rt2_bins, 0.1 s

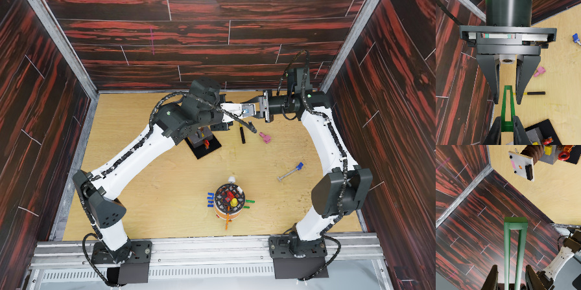R 388 -118 318, 23 89 -40, -75 -9 -65, 27. L 353 -85 350, 53 -67 -52, -76 -11 -64, 15. Camera -108 -8 936, 50 -3 -86, -3 -100 1

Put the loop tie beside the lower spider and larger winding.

0 128 127 128 128 128 128 179 128 128 128 128 128 128 255
